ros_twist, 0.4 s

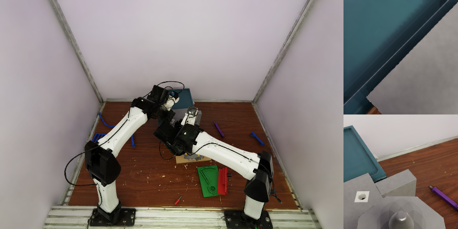R 332 -47 295, 87 -36 -34, -39 -92 -3, 34. L 419 56 234, 47 -38 -79, -63 -77 0, 0. Camera -110 35 874, 64 1 -77, 2 -100 0

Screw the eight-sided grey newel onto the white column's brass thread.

right_twist: {linear: {x: 0.010, y: 0.022, z: 0.003}, angular: {x: 0.03, y: -0.01, z: -0.11}}
right_gripper: {position: 0.000}
left_twist: {linear: {x: 0.000, y: 0.000, z: 0.000}, angular: {x: 0.00, y: 0.00, z: 0.00}}
left_gripper: {position: 0.000}
